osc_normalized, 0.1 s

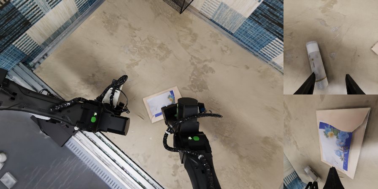R 284 -18 69, 26 47 -84, -43 -73 -54, 0. L 183 165 49, 55 19 -82, 29 -96 -3, 51. Camera 142 -2 771, 17 14 -98, 64 -77 1

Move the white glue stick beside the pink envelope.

[0.000, 0.000, 0.000, 0.000, 0.000, 0.000, 1.00, -0.008, 0.004, -0.002, -0.003, 0.004, 0.026, -0.07]
